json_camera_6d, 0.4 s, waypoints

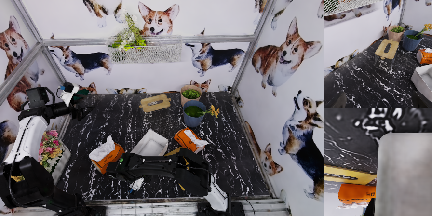R -56 280 807, 33 17 93, -83 -43 36, 7. L -340 -26 774, 71 -27 65, 66 56 -49, 84. Camera 882, -1 -65 -76
{"right": {"position": [-0.056, 0.280, 0.807], "rotation": [-0.460, 0.888, 0.003, -0.826, -0.429, 0.365], "gripper": 0.007}, "left": {"position": [-0.340, -0.026, 0.774], "rotation": [0.231, -0.779, -0.582, 0.661, 0.565, -0.494], "gripper": 0.084}}

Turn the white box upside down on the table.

{"right": {"position": [-0.063, 0.259, 0.789], "rotation": [-0.571, 0.821, -0.006, -0.777, -0.537, 0.328], "gripper": 0.000}, "left": {"position": [-0.340, -0.026, 0.774], "rotation": [0.231, -0.780, -0.581, 0.661, 0.564, -0.495], "gripper": 0.085}}
